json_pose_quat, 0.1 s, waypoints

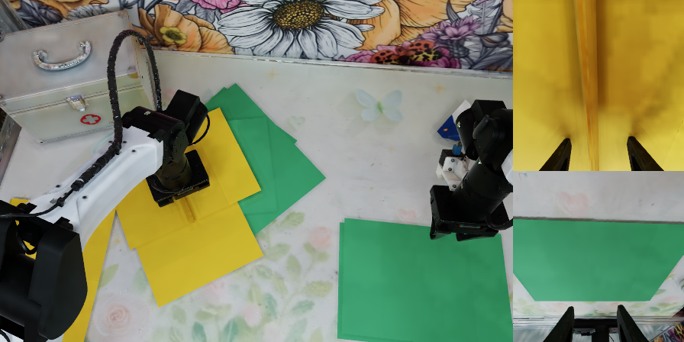R 349 -295 107, -25 0 -97, 0 -100 0, 40. L 420 168 22, 1 -1 -100, 49 -87 1, 54. Camera 149 3 772, 40 3 -92, 8 -100 0
{"right": {"position": [0.349, -0.295, 0.107], "rotation": [0.000, -0.992, 0.001, 0.124], "gripper": 0.040}, "left": {"position": [0.420, 0.168, 0.022], "rotation": [0.006, 0.967, 0.254, 0.003], "gripper": 0.054}}

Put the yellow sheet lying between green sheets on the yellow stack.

{"right": {"position": [0.349, -0.296, 0.107], "rotation": [0.000, -0.992, 0.002, 0.123], "gripper": 0.039}, "left": {"position": [0.414, 0.171, 0.015], "rotation": [-0.002, 0.967, 0.255, -0.008], "gripper": 0.028}}
